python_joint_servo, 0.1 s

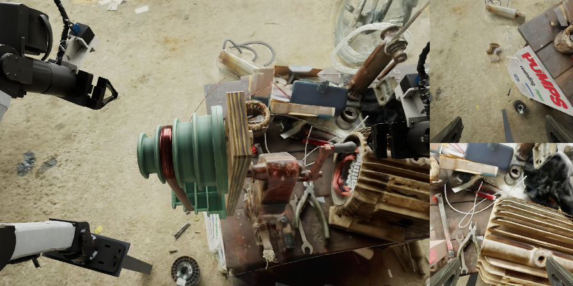R joints -10 88 102 -78 -6 -26, 338 -338 290, 46 3 -89, 27 -96 11, 93. L joints 7 76 91 -72 12 13, 309 301 294, 54 -15 -83, -18 -98 6, 93. Camera -10 -48 790, 45 11 -89, 24 -97 0
right.servo_j([-0.166, 1.534, 1.785, -1.361, -0.107, -0.448])
right.gripper.move(0.093)
left.servo_j([0.120, 1.334, 1.584, -1.264, 0.214, 0.226])
left.gripper.move(0.093)

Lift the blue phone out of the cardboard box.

right.servo_j([-0.133, 1.643, 1.869, -1.304, -0.101, -0.590])
left.servo_j([0.062, 1.348, 1.521, -1.117, 0.304, 0.275])
